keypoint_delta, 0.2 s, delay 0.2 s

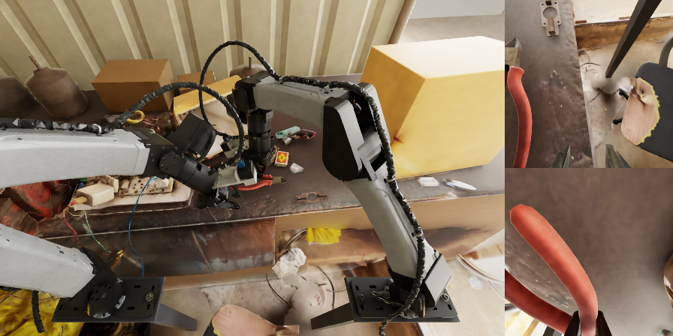R 21 510 387, 4 97 -25, 40 21 89, 13. L -40 474 276, 64 76 -4, -4 -2 -100, 29. Camera 557, 0 78 62, 100 0 0

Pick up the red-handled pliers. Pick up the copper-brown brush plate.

R500516496519498500508493477 L497492497502497495505496504
